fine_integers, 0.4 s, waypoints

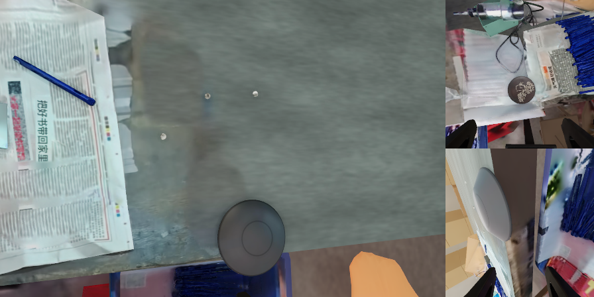R 240 -483 20, 79 22 -58, -58 -5 -81, 58. L 276 295 309, 45 0 -90, 0 -100 0, 92. Camera 333 -144 715, 19 -38 -91, 10 -91 40
24043,-48253,2035,-17300,14664,-6568,5755,27635,29516,30877,-30574,-59,-7184,9200

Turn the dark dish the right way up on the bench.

26518,-51072,1524,-15356,14426,-8469,5762,27628,29511,30888,-30575,-60,-7188,9200
